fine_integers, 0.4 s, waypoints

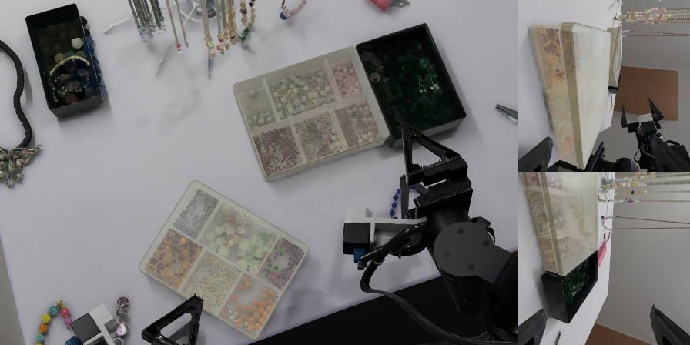R 276 -205 120, 92 -19 -35, 35 -6 94, 91. L 252 110 67, 48 -84 -25, 15 -21 97, 90. Camera 163 70 1007, 21 -12 -97, -51 -86 0
27644,-20489,11975,15709,12989,8869,9139,25229,10962,6706,17714,4950,3488,9033

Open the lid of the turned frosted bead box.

27635,-20470,11959,15719,13008,8900,9102,26473,9529,6706,17743,4854,3463,9056
